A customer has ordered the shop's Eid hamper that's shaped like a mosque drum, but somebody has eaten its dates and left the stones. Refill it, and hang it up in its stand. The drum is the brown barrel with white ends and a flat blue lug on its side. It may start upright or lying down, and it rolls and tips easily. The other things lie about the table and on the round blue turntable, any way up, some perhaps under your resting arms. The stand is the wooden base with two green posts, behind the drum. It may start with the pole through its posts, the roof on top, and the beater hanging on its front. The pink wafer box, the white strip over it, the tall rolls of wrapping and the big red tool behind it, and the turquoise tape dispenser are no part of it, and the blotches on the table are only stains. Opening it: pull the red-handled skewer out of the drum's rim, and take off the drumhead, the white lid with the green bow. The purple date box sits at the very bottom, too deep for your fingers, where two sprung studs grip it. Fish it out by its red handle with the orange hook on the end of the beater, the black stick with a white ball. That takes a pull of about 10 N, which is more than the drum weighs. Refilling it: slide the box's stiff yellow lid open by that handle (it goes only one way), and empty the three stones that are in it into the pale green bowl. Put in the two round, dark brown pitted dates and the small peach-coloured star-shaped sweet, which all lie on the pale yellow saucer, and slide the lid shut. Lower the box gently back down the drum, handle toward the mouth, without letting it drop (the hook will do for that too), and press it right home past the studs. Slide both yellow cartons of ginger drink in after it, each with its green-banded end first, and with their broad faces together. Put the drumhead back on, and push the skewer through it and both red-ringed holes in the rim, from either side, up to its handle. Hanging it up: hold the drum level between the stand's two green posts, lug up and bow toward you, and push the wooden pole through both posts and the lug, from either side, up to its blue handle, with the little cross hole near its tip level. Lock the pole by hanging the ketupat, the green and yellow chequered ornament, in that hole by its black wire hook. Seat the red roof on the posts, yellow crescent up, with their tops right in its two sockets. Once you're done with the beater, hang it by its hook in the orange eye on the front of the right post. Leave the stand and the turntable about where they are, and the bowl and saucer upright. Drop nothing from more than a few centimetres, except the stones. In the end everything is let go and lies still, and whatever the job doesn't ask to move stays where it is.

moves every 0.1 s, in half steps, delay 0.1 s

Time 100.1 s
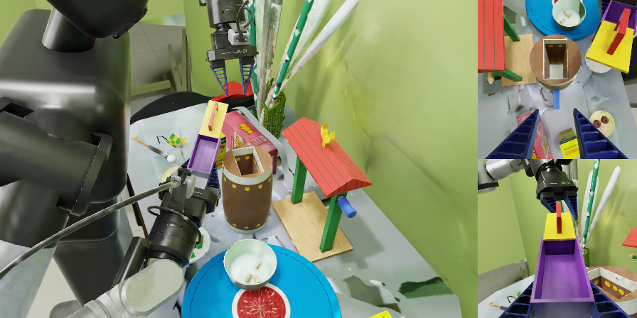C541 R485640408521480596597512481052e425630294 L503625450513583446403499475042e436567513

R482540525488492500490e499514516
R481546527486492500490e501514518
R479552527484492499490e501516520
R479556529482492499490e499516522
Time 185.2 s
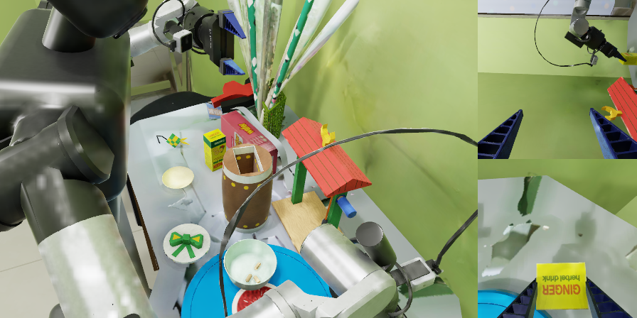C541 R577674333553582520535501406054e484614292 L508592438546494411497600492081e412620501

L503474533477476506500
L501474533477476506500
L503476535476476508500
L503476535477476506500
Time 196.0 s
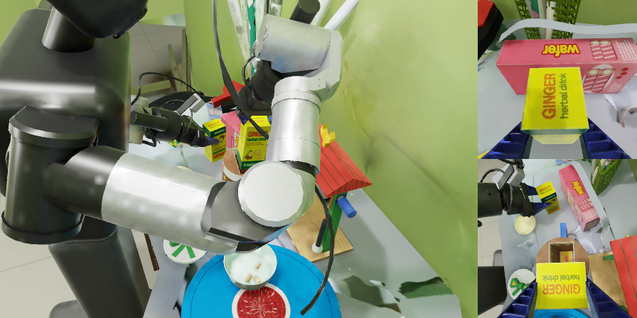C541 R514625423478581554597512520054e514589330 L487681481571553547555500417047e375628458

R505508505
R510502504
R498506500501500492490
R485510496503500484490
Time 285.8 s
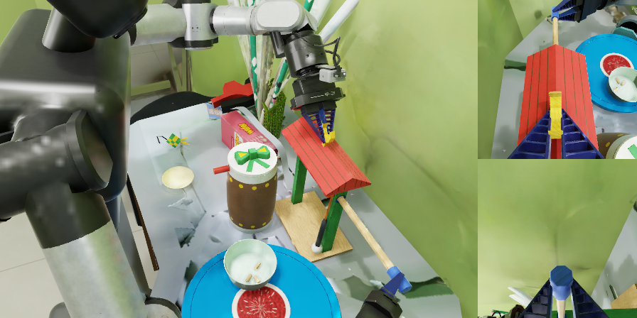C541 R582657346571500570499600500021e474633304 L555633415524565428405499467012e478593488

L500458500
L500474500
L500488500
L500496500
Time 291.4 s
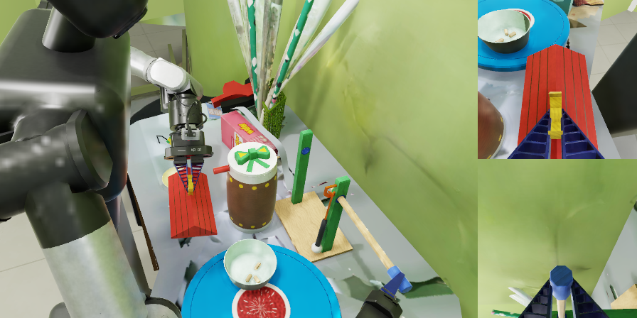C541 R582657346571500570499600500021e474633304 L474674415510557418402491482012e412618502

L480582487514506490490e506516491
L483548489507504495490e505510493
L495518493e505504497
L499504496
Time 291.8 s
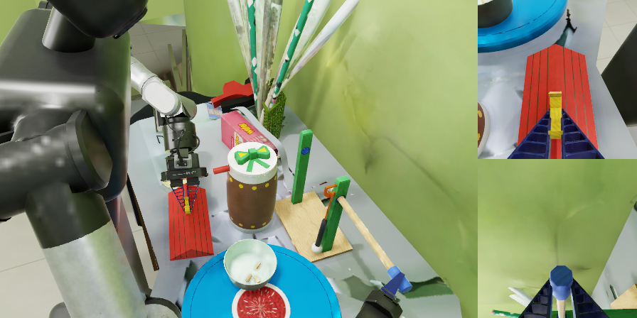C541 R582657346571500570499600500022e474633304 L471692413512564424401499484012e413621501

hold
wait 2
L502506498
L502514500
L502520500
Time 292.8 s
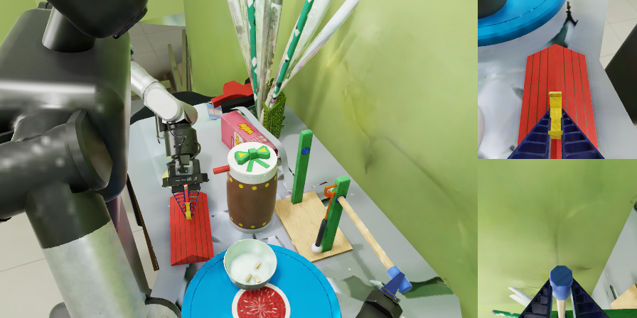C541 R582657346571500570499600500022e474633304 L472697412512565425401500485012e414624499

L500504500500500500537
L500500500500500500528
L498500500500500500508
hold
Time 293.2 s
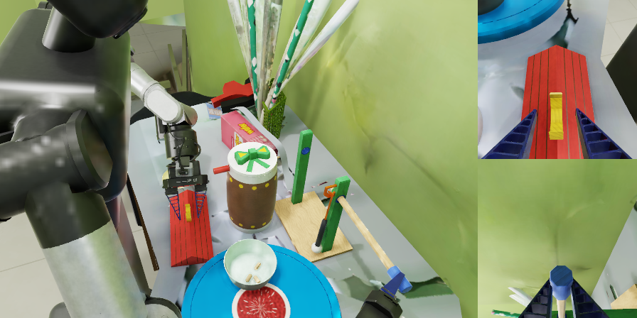C541 R582657346571500570499600500022e474633304 L472698412512565425401500485048e414624499

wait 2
L496480514
L496456528
L497446534
L495446532
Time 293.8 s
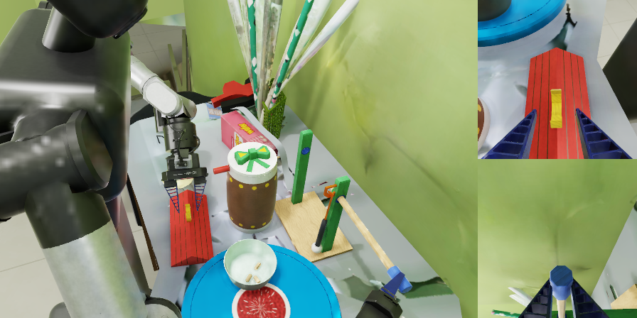C541 R582657346571500570499600500022e474633304 L471692416512565425401500484048e413619502

L512442554492498497500
L530438578487496492500
L543444596489492490500
L542442594487494490500
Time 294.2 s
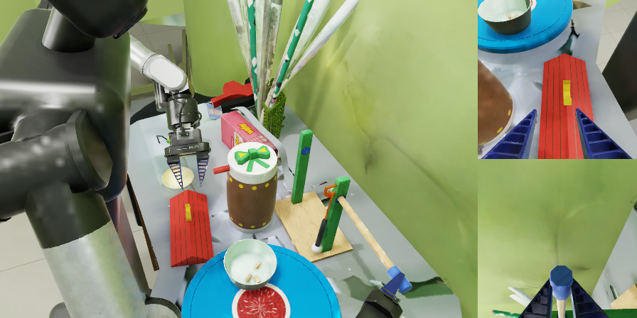C541 R582657346571500570499600500022e474633304 L475679427515558420401503483048e410608507

L544444592487494490500
L548444593489492490500
L550444593489492492500
L550444591487494492500
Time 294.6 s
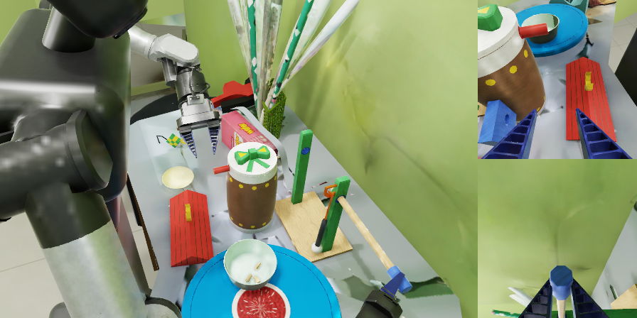C541 R582657346571500570499600500022e474633304 L483667445522548415403508479048e408604509

L534466554493496493500
L513490518
hold
hold
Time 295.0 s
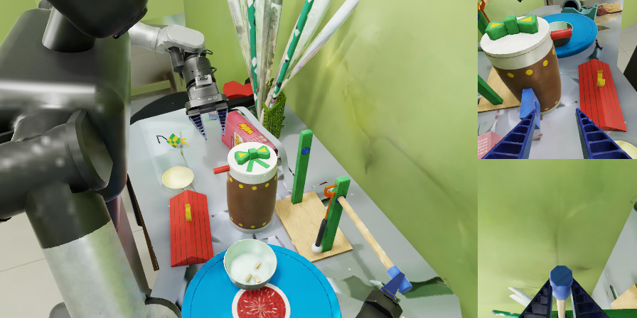C541 R582657346571500570499600500022e474633304 L488661454526544414403510476048e410604509

L512504498498498502500e508510499
L540516490493494503500e528532492
L569530476489490506500e553556486
L583536463486490510500e570562479
L578532456489494508500e574554477
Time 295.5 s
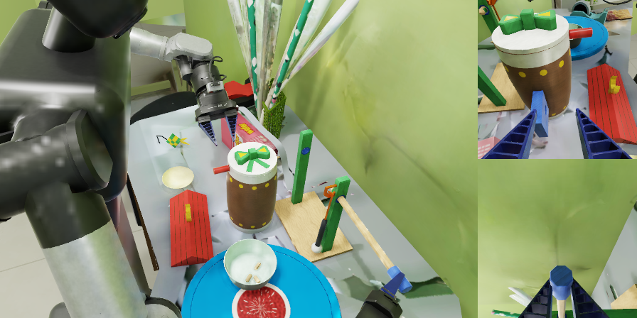C541 R582657346571500570499600500022e474633304 L498666451529540413404504471048e416611507

L554520464493498505500e555532483
L523508483e526512492
L506502499
hold
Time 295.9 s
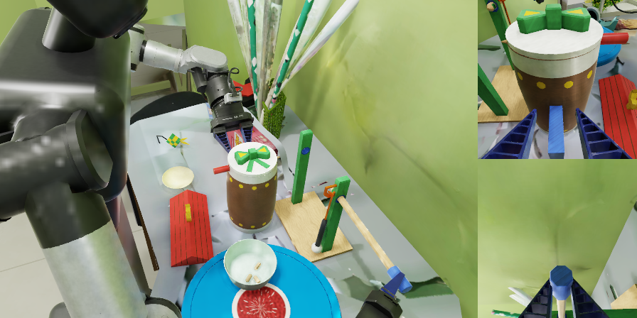C541 R582657346571500570499600500022e474633304 L507669445529537412405500469048e425617504

hold
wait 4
L501508494
L502516490
L504520488
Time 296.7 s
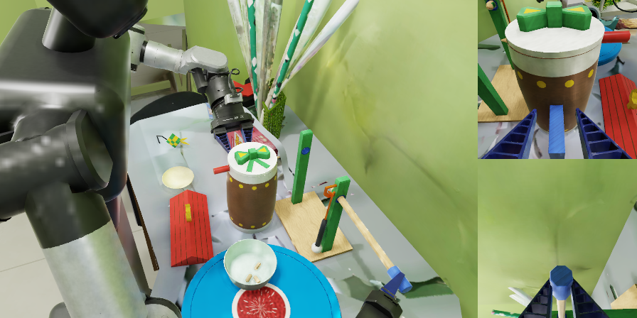C541 R582657346571500570499600500022e474633304 L507670445529537412405500469048e426618504

L506520491502500500500
L505520493
L503518496
L500520498
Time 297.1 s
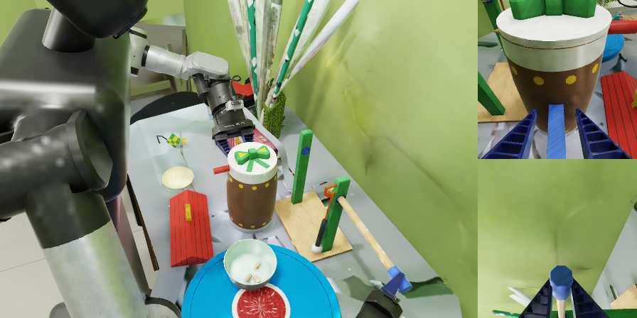C541 R582657346571500570499600500022e474633304 L508674443528538412405500469048e427620502

L500520498
L500520500
L500520500
L500512500500502500460
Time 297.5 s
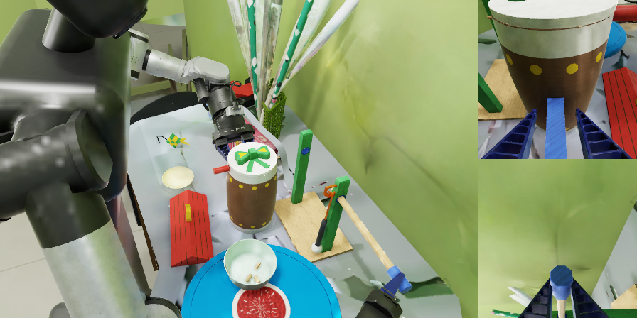C541 R582657346571500570499600500022e474633304 L508678443529538412405500469048e428622501

L500502500500502500460
L502500500500500500467
L500500500500500500483
L500500500500500500483
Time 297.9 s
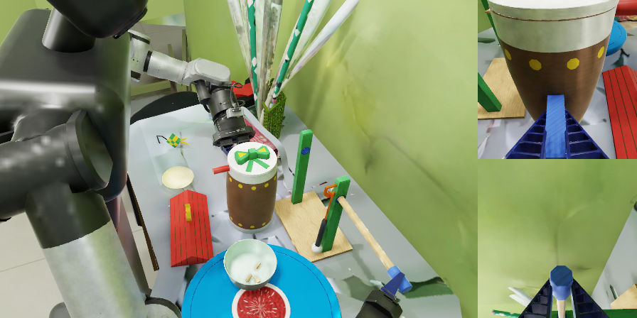C541 R582657346571500570499600500022e474633304 L508679443528538412405500470018e429623501

L500500500500500500483
L500480500
L500460500
L502444498
L505438497
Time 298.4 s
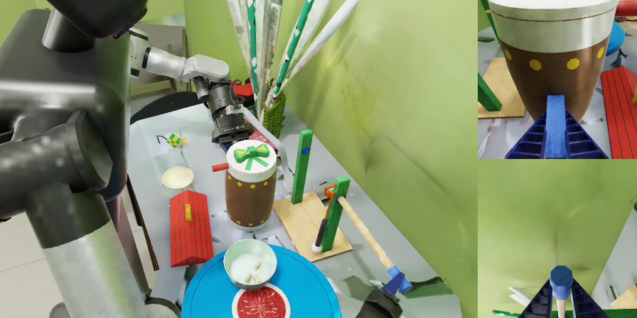C541 R582657346571500570499600500022e474633304 L507677443527540412405499470018e428621502

L503460496
L503480496
L502490498
L504490499
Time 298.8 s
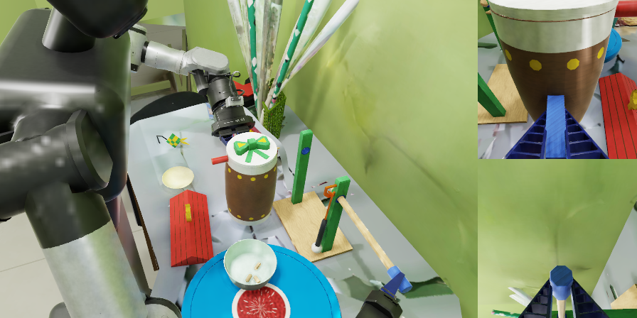C541 R582657346571500570499600500022e474633304 L507671443528539412405500470018e427618504

L504490499
L504488499
L505488497
L505488497
L516464466507512493490
L527438435518524489490
L531418418521530483490
L529420420521530483490
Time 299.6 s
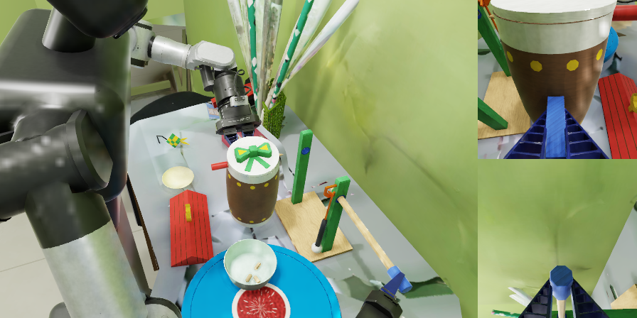C541 R582657346571500570499600500022e474633304 L510665435520547414402505480018e434614505

L529424422521530485490
L529426422523530485490
L528432425523530485490
L525436431521530483490
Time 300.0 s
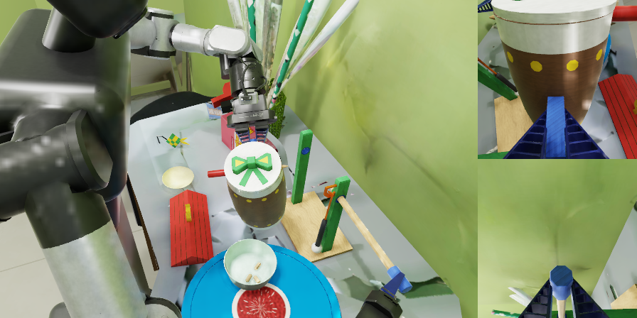C541 R582657346571500570499600500022e474633304 L515652421507560421401515503018e451607503

L523448445521528485490
L520458453521528485490
L516470464518526487490
L510476473516522490490
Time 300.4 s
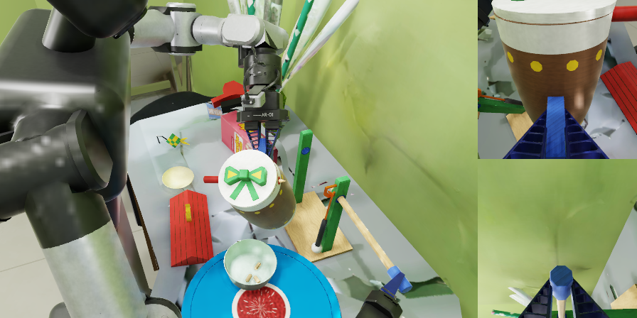C541 R582657346571500570499600500022e474633304 L519644411498573431406522527018e468601496

L509482479514518490490e538452480
L508484485505510493490e521456493
L508486489509512491490
L508492489518520491490
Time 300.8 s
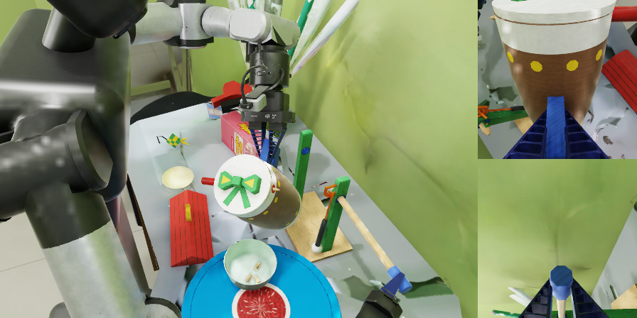C541 R582657346571500570499600500022e474633304 L520642408494579440411523540018e475593491

L507488483511518492490
L506490487514518490490e524454477
L505496493520524489490e527442470
L505496493520526487490
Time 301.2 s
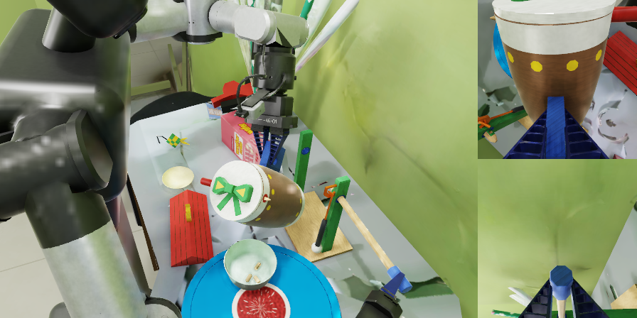C541 R582657346571500570499600500022e474633304 L521642407491586450418522553018e480588486

L505502495522526487490
L503504494520526487490
L503502494518524489490e515452470
L503502496513518492490e510448477
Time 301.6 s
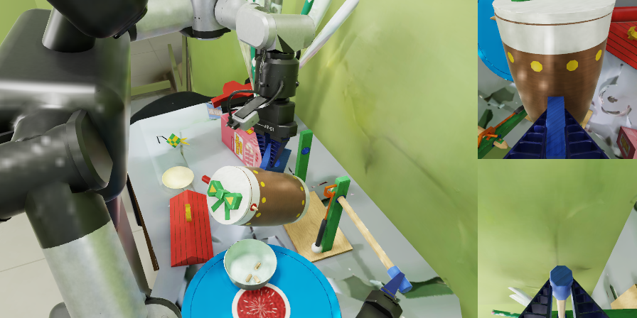C541 R582657346571500570499600500022e474633304 L521644406491594468434518573018e486581478

L504500499511514492490
L504502499511514492490
L501500496513516492490
L501498496509514493490e504458476
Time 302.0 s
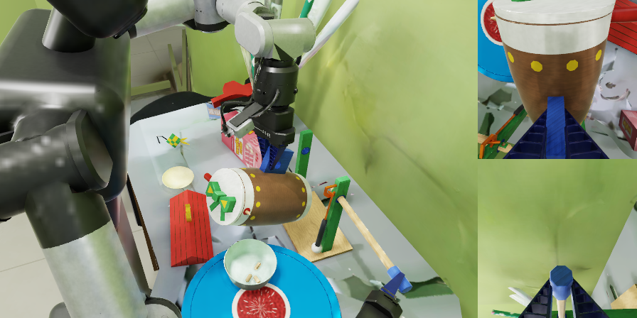C541 R582657346571500570499600500022e474633304 L521645407493598479444513581018e488574474

L501500496509514493490e501452478
L506500501511514492490
L504502499513516492490
L501500496511514494490
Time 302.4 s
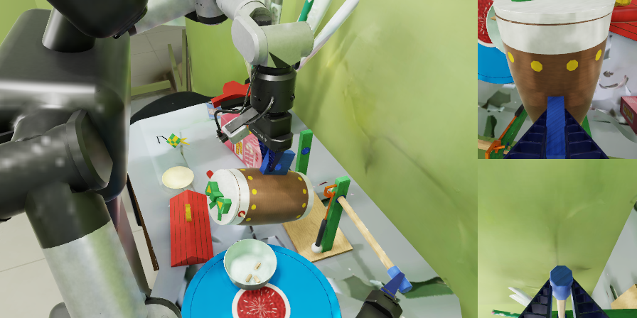C541 R582657346571500570499600500022e474633304 L521646407495599487452509587018e489568470

L502500498511512494490e500466474
L502502498511514494490e498460471
L504500499511516492490
L502500498511514494490
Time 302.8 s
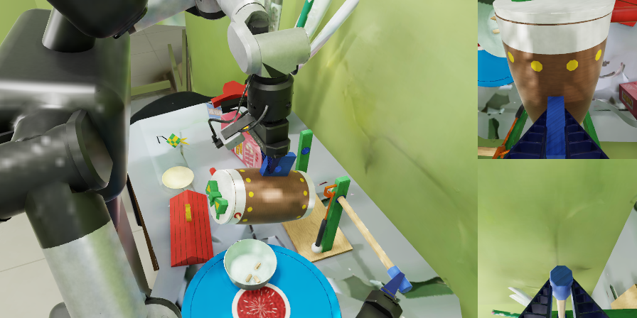C541 R582657346571500570499600500022e474633304 L522648407498600496461503592018e489563464

L500498498507508497490
L500496498
L502496498
L502496498
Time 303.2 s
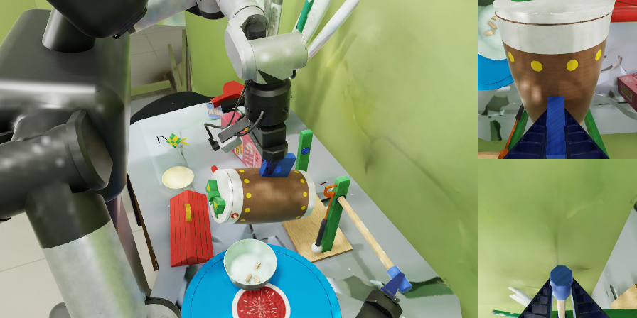C541 R582657346571500570499600500022e474633304 L521648407500600502467499594018e490562461

L502496498
L502496498
L502496498
L502496498
L514500500499500496490
L524506504501500492490
L529512509501500492490
L521512507503500494490
L519512505501500494490e499490492
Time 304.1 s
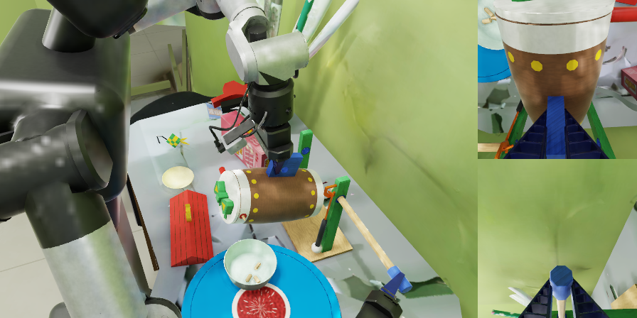C541 R582657346571500570499600500022e474633304 L526649408505600502467500594018e490562461

L521512505501500494490e499488492
L527510508503500492490
L523510508503500492490
L521510505503500492490
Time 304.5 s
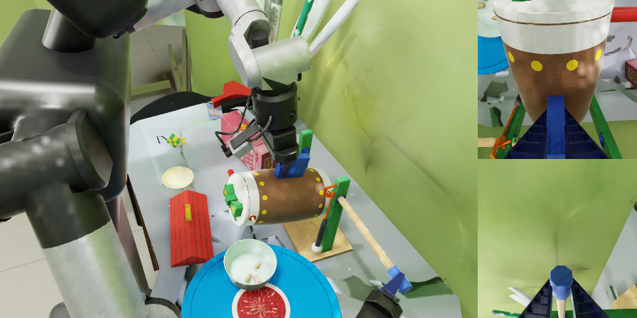C541 R582657346571500570499600500022e474633304 L531651409510599503467500594018e490561460

L523512508503500492490
L527512506501498492490
L521512507
L521512507503500494490
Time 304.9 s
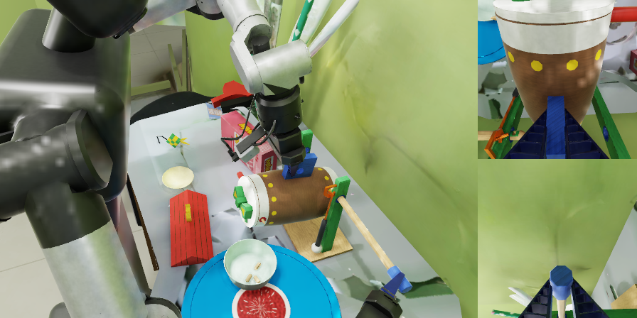C541 R582657346571500570499600500022e474633304 L535653410515599505467500594018e490562459

L523514508503500492490
L525512506501500492490
L521512507501500494490
L519512507503500494490
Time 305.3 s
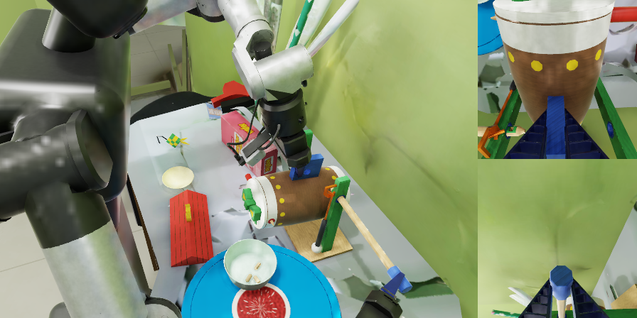C541 R582657346571500570499600500022e474633304 L540655411520598506467501594018e491563458

L517512507
L517510505501500496490
L517508505501498494490
L514508504
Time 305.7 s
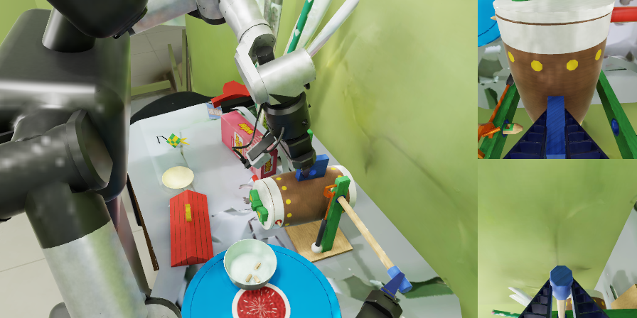C541 R582657346571500570499600500022e474633304 L544656412524597507467501594018e491565457

L512508504502500498490
L509506506
L510506504501500496490
L510508504
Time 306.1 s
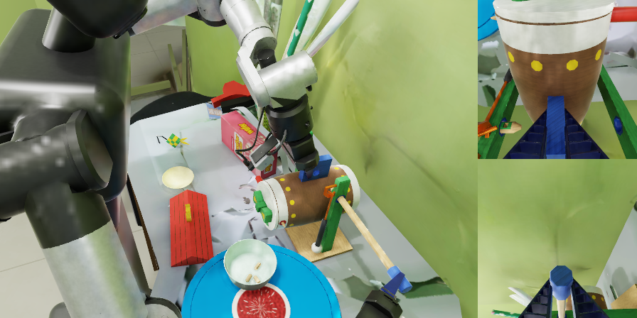C541 R582657346571500570499600500022e474633304 L546657413526596508467501594018e491565456

L508506503
L507506505502500498490
L508506503
L508506503500500498490e501514504
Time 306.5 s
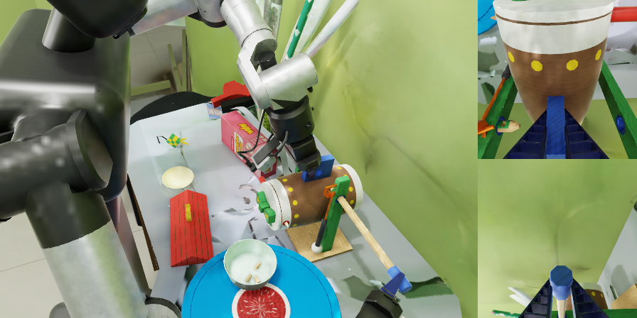C541 R582657346571500570499600500022e474633304 L548658413527596509467501594018e492566456

L508504503e501514506
L506504503500500498490
L508502503
L508504503
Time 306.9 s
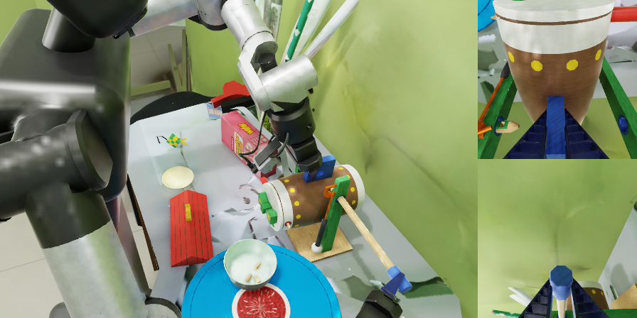C541 R582657346571500570499600500022e474633304 L549659414529595509467501595018e492568457

L508506503500500498490
L508506503
L506504503501500496490
L506504503
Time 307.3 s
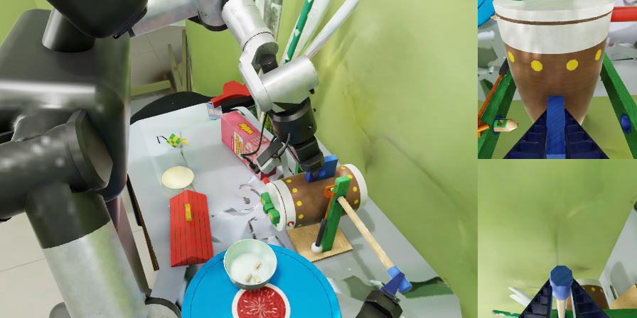C541 R582657346571500570499600500022e474633304 L550659414530595509467501595018e492568457

L504504501
L504502503
L502504502
hold
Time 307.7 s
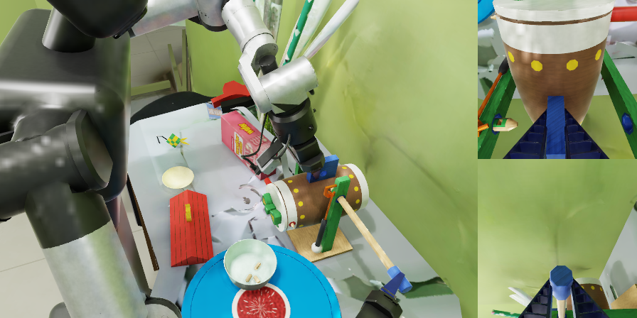C541 R582657346571500570499600500022e474633304 L551660414531595509467502595018e492568457

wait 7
R499500504
R499500506
R499502508 L500500498502500500490
R497502508 L500502498
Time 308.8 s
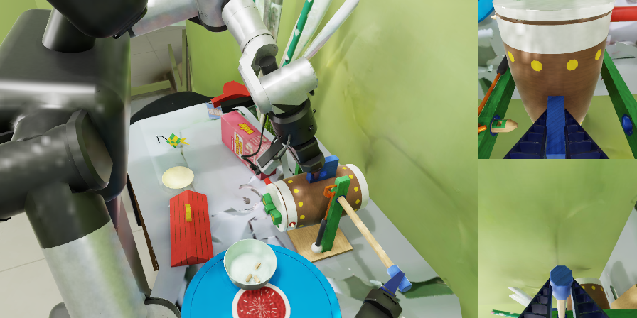C541 R582657346571500570500600500022e474633304 L551660414531595509467501595018e492568457

R497502508
R497502504
R497502506
R497502506
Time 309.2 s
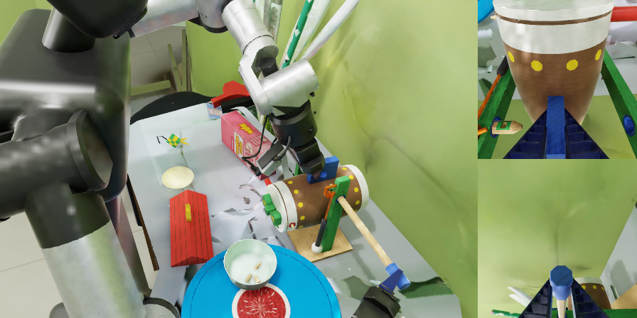C541 R582657347571500570500600500022e473634304 L551660414531595510468501595018e492569456

R497502508 L500500500502500500490
R499502508 L500502500
R497502508
R497502506
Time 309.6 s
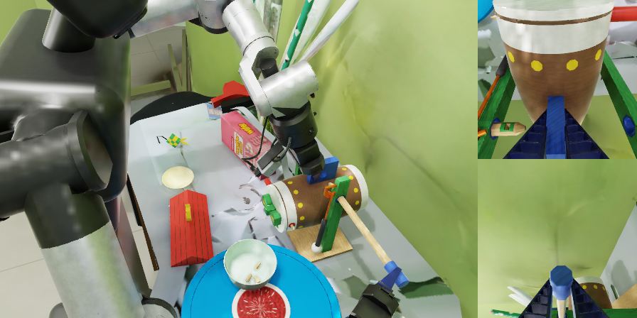C541 R581657349571500570500600500022e473634305 L551661414531595511468500595018e492569455

R497502506
R497502506
R497502508
R497502508
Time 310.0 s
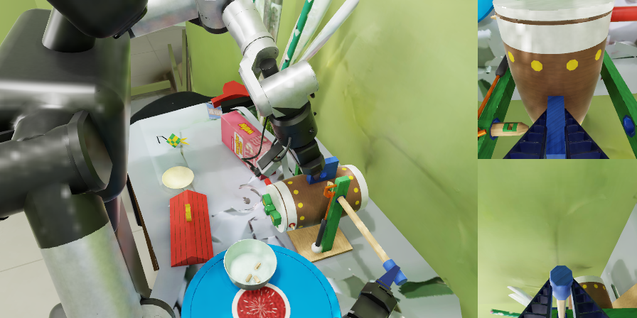C541 R581657349571500570500600500022e472635305 L551661414531595511468500595018e492569455

R497502508
R499502504
R497502506
R497502506
